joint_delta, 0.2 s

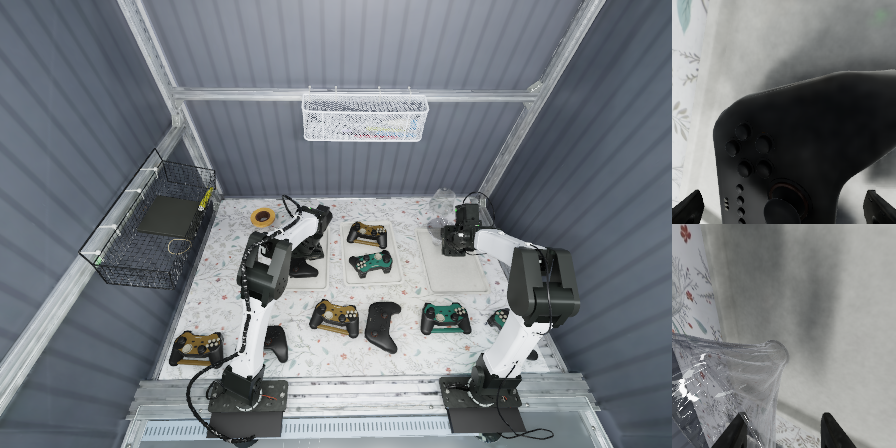R joints -2 106 68 -19 0 89, 451 -320 72, 53 -2 -85, -85 3 -53, 43. L joints -22 130 102 -66 -22 -41, 410 206 43, 8 37 -92, 32 -89 -33, 95. Camera -118 78 867, 64 -1 -77, -2 -100 0

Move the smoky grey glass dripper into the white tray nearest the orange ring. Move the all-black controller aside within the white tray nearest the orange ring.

R500500498517500499499 L506502491504498512500
